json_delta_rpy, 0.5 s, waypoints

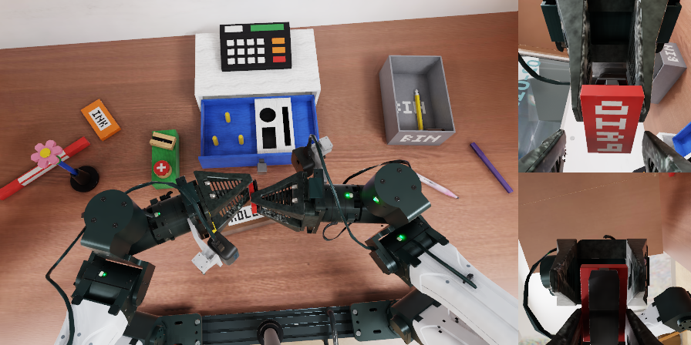R 196 21 288, 9 100 -1, -17 0 -99, 25. L 217 44 288, 34 -94 -5, -16 -1 -99, 45. Camera 72 30 786, 32 -2 -95, -7 -100 0

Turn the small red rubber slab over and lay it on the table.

{"right": {"position": {"x": -0.6, "y": 0.2, "z": 0.4}, "rotation": {"roll": 0.1, "pitch": -0.1, "yaw": -0.1}, "grip": 0.00}, "left": {"position": {"x": 0.1, "y": 0.0, "z": -2.3}, "rotation": {"roll": -0.1, "pitch": 0.0, "yaw": -0.1}, "grip": 0.01}}
